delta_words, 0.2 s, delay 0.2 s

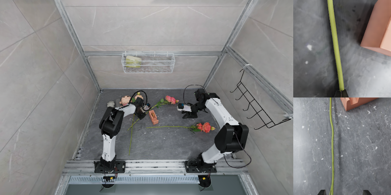R 277 707 429, -50 86 6, 6 -3 100, 40. L -35 874 523, 29 93 23, 63 0 -78, 2. Camera 889, 0 76 65, 100 0 0

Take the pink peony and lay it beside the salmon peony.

R left 38 up 25 near 51 tipnear 2 ccw 2 tipleft 8 open 1 L right 40 up 27 away 48 tipaway 3 ccw 10 tipright 2 close 2
